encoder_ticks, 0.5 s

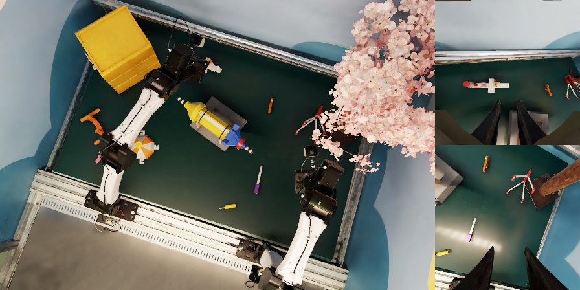R joints -8 82 82 -66 -5 -29, 327 -335 217, 42 4 -91, 35 -93 13, 48. L joints -15 132 129 -41 10 -14, 589 118 194, 64 -34 -69, -20 -94 27, 27. Camera 173 -67 1404, 12 4 -99, 30 -95 0
1960,2978,2986,1292,1991,1722,48,1881,3547,3517,1584,2156,1890,27

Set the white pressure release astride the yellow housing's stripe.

1960,2978,2986,1292,1991,1722,49,1885,3566,3361,1772,2161,1885,27
